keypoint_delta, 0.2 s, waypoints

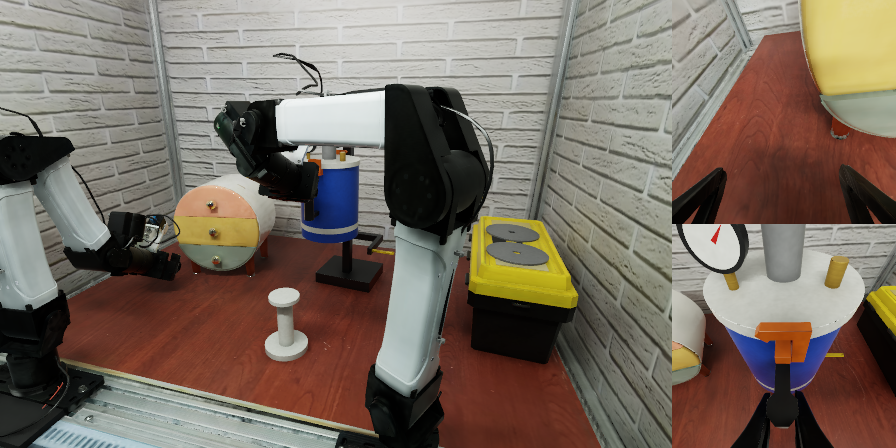R -54 166 680, 34 46 82, 92 0 -38, 18. L -462 403 864, -3 46 89, 98 19 -6, 92. Camera 462, 0 32 95, 100 0 0

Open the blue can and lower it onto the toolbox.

R499499500519498493485498507 L500500500
